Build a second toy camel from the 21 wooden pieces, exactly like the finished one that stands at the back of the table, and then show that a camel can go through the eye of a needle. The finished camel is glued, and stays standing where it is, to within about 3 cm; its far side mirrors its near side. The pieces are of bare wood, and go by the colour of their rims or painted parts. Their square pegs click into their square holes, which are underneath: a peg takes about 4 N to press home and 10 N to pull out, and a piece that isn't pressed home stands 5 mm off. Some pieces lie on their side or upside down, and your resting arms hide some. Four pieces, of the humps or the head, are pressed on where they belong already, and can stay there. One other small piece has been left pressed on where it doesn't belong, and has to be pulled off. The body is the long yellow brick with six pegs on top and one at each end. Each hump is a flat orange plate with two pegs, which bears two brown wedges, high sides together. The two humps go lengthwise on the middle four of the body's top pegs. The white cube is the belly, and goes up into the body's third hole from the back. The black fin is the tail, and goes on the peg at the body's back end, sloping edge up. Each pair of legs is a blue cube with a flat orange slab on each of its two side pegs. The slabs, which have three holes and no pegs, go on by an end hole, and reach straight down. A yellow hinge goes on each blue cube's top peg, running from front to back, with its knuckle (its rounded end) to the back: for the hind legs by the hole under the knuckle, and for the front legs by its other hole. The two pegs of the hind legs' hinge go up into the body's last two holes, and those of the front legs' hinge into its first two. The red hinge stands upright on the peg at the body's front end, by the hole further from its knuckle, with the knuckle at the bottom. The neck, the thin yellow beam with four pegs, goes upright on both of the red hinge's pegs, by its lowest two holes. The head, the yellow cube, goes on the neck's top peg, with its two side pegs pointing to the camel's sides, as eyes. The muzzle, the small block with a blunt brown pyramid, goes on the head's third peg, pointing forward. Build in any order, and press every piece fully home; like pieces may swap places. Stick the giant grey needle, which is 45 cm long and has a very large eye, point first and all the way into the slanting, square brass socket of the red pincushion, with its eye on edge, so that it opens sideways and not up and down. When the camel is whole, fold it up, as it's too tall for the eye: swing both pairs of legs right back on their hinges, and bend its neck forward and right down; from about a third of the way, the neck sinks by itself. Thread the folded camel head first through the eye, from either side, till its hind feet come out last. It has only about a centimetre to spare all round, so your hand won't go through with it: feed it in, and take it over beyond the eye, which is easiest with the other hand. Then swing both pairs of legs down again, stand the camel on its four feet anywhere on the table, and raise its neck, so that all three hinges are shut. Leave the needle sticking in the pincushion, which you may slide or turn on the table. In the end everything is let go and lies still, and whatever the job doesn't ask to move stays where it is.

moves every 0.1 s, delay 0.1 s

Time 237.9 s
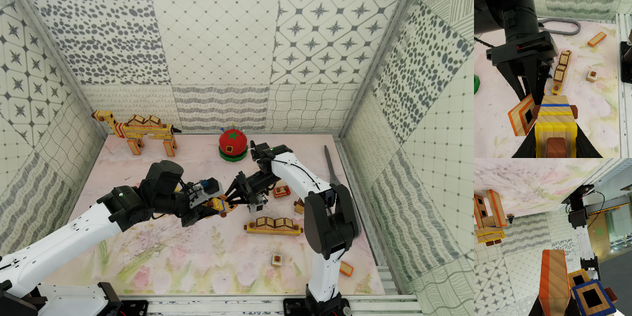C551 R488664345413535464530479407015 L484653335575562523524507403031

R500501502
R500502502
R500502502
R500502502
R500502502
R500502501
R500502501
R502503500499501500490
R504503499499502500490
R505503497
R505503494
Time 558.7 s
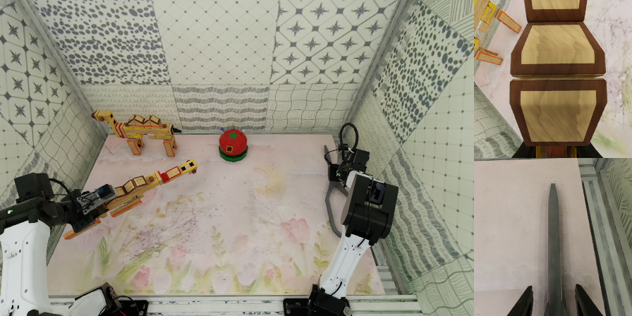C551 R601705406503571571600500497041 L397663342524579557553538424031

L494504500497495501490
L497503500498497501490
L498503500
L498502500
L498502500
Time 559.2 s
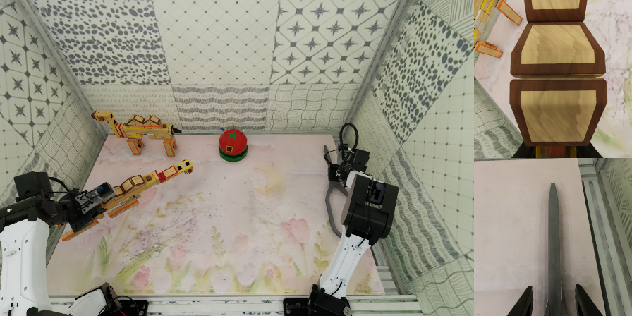C551 R601705406503571571600500497041 L396663342522580556555537425031

L499502500
R500505504 L499502500
R500508508 L499502500
R501509510 L498503501
R501507512 L499503500
R500501513 L499503500
R500499514503500499500 L500503500
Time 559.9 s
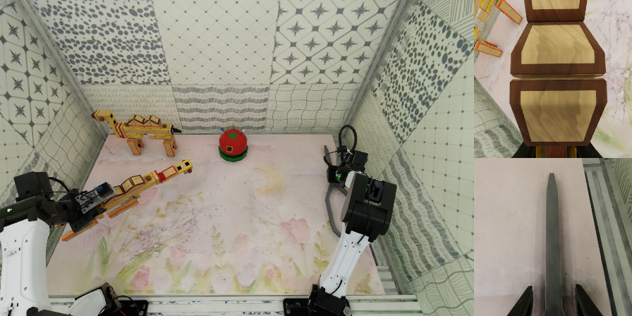C551 R602709407502572569600501496041 L396663342521580556555537426031

R499499512 L500503500499500500490
R499500512 L500504500
R499501512 L501504500
R498499512 L501504500
R498498510 L501504500
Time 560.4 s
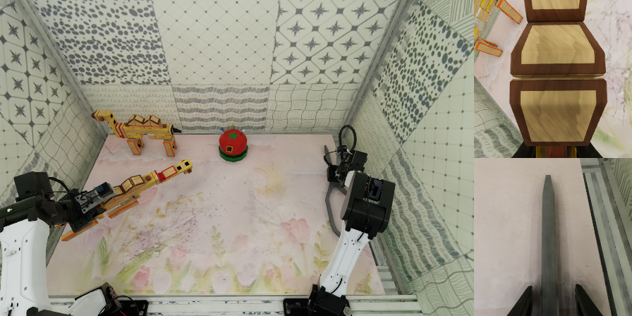C551 R603711409503571570600501495041 L396663342521580556556537426031

R498498507 L500504500
R498497506 L501504500
R498497506 L500504500
R498498506 L500504500
R498498506 L500504500
R498498506 L501504500
R498497506 L501504500
R498498505 L500504500
R498498504 L500504499
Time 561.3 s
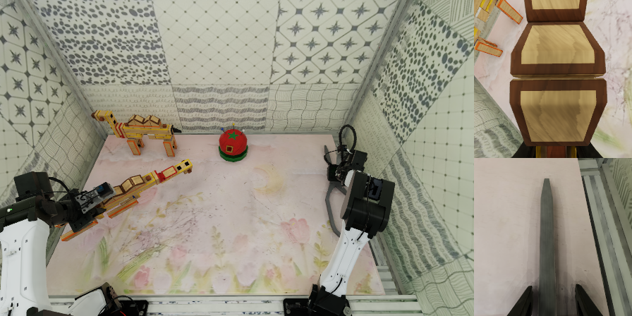C551 R603711410503570571600501495041 L396663342521580556556537426031

R497498503 L500504499
R497498503 L501504500
R497498504 L501504500
R497498503 L501504500
R497499504 L500504499
R497499503 L500504500
R497498503 L500504500
R497498503 L501504500
R497499503 L501504500
R497498503 L501504499
R497498504 L500504499
R497499504 L500504500
R497498503 L500504500
R497498504 L501504500
R497498503 L501504500
R498497504501500498460 L501504500
R498495505501500498460 L500504499
R498488504501500498481 L500504499
R499481504501500499485 L500504500
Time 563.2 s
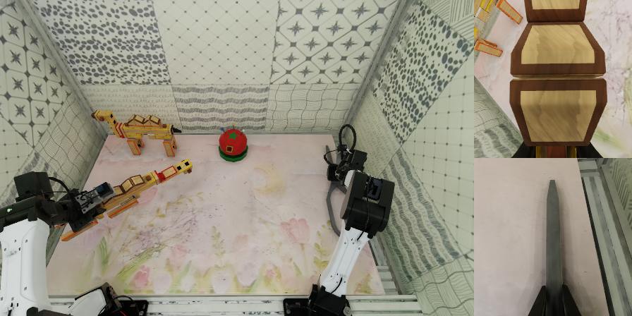C551 R603711410503570571600501495015 L396663342521580556556537426031

R496471502501500500485 L500504500
R492460501502501501485 L500504499
R479455497504503505490 L500504499
R467450495506504508490 L500504500
R467453497507504507490 L500504500
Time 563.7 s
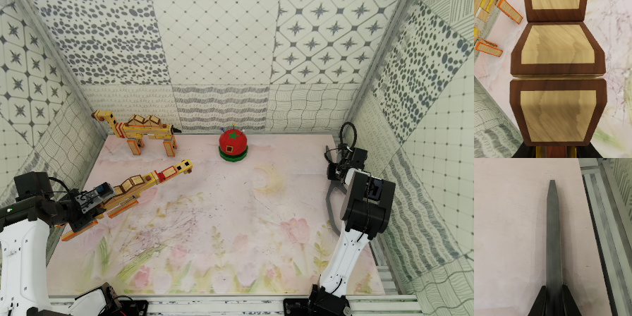C551 R600706409501572570600506492016 L396663342521580556556537426031

R463459495507505509490 L500504500
R463465493506507511490 L500504500
R460467489506508513490 L500504500
R458463492508508514490 L500504499
R458459495509508514490 L500504500
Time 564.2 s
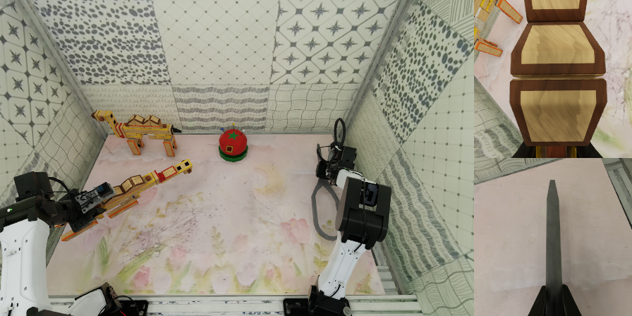C551 R583700404494571570597521486016 L396663342521580556556537426031

R459458496510509514490 L500503500
R459459496510509514490 L500503500
R459461495509509515490 L500502500
R461463495509509515490 L500502500
R461463495509509516490 L500502500
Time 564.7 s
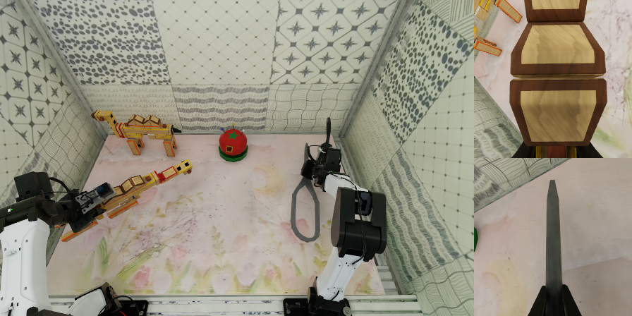C551 R566694400487567573589540479016 L396664342521581555556537426031

R460463494509509516490 L500502500
R462463495508509516490 L500503500
R461463495508509517490 L500502500
R462463495508509518490
R464465495508509517490
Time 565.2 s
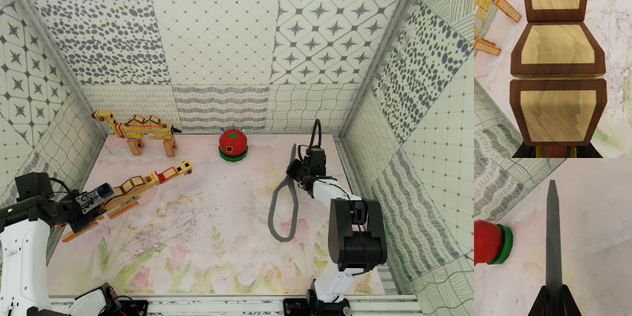C551 R549689396480563575578557473016 L396664342521581555556536425031

R463465495507508517490
R462464495507508518490
R466464495507508517490
R465464494507508519490
R463464494506508520490
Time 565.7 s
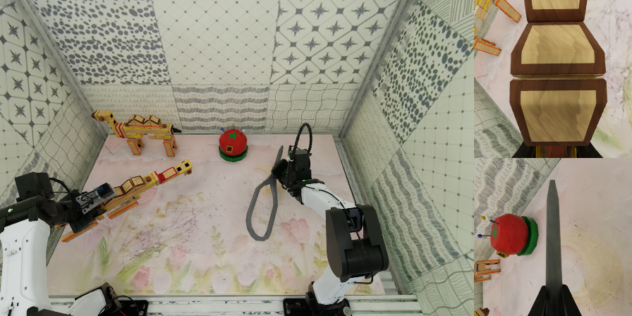C551 R533684393473559576563571467016 L396664341521581555556536425031

R467465495506507518490
R465464494506507519490
R464463494506508520490
R468464495506507519490
R466464495505507520490
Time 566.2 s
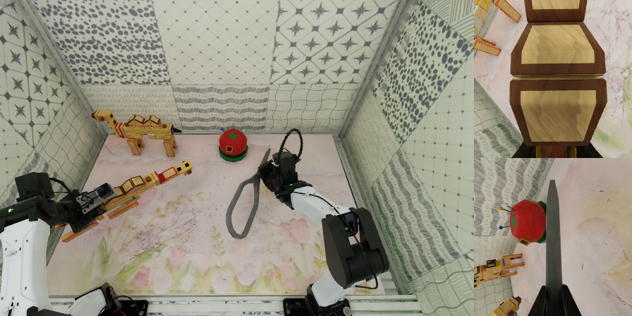C551 R518681389465555576545581462016 L396664342521581555556537425031

R466463495504507522490
R470463496505507520490
R466460497505506521490
R464458498504506522490
R469459500505506520490
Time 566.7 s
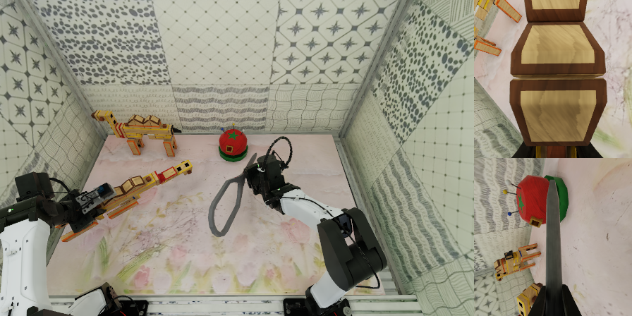C551 R505679385458552575526585455016 L396664342521581555556537425031

R464457501504505522490
R462457503503506524490
R469460505504505520490
R467463504503505520490
R469465505502505520490
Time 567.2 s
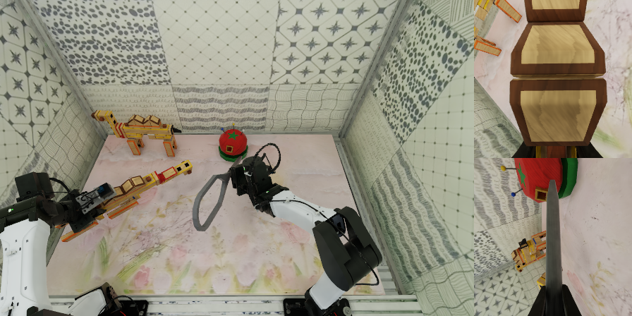C551 R492674383451547573507586450016 L396664342521581555556537425031

R474467506503504517490
R474467507504504517490
R477468510504504517490
R480468510505503515490
R486471513506502512490
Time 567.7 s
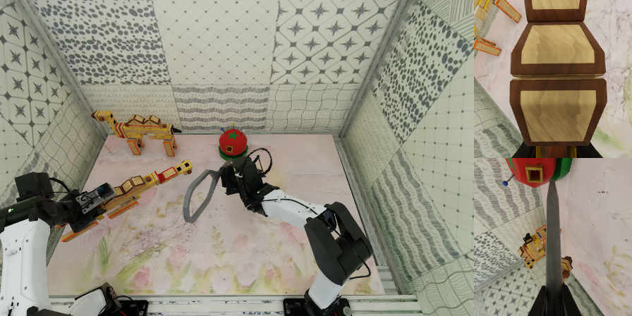C551 R483674383447544572493583445016 L396664342521581555556537425031

R493473515507502509490
R495474517508501507490
R495474516508501507490
R496473515508501506490
R498472515509501506490
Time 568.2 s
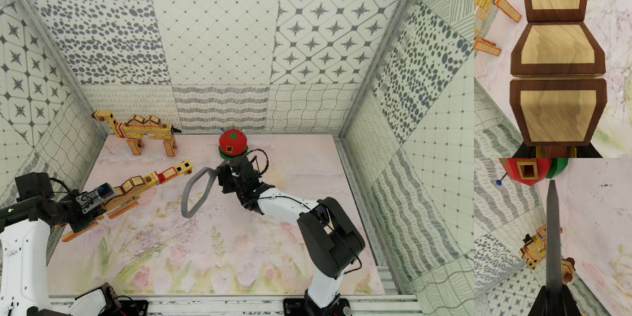C551 R482676386446544572490582443016 L396664342521581555556537425031

R498473515509501506490
R499474515509501505490
R498475514508501505490
R498472512509500505490
R497470511509500505490
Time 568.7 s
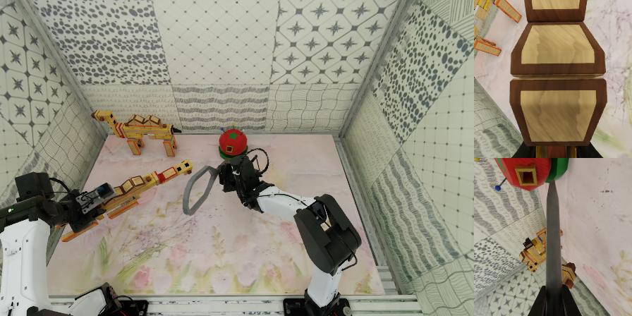C551 R483677388447544572490582443016 L396664342521581555556537425031

R497469510509500505490
R497470509509500505490
R497471509509500505490
R497471509509501504490
R497471509509501504490
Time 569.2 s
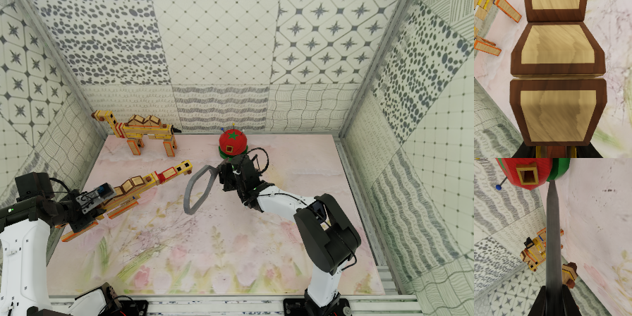C551 R482676388446543572489582444016 L396664342521581555556537425031

R497472509508501504490
R497472509508501504490
R497472508508501504490
R498473508508501504490
R498473508508501504490
R498473508508501504490
R498473508508501504490
R498473508508501504490
